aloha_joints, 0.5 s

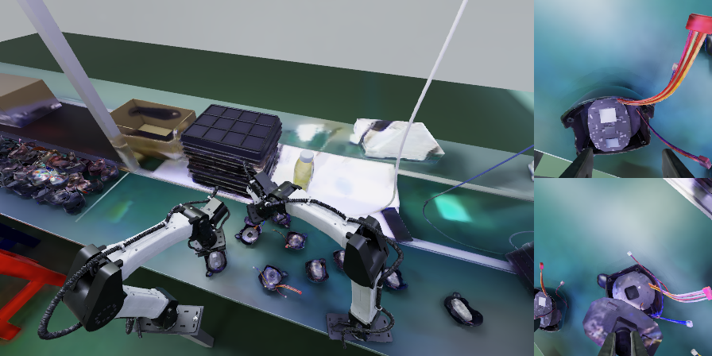R joints 47 110 98 -51 -6 21, 308 49 152, 23 40 -89, 49 -84 -25, 11. L joints -30 78 54 -60 3 -47, 203 184 84, 6 -9 -99, 29 -95 11, 48. Camera -118 -3 831, 68 1 -73, 4 -100 2
[-0.517, 1.365, 0.939, -1.040, 0.053, -0.820, 0.51, 0.821, 1.928, 1.709, -0.883, -0.103, 0.373, 0.12]

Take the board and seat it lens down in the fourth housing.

[-0.418, 1.211, 0.838, -0.806, 0.332, -0.581, 0.70, 0.707, 1.700, 1.480, -0.702, -0.414, 0.634, 0.00]
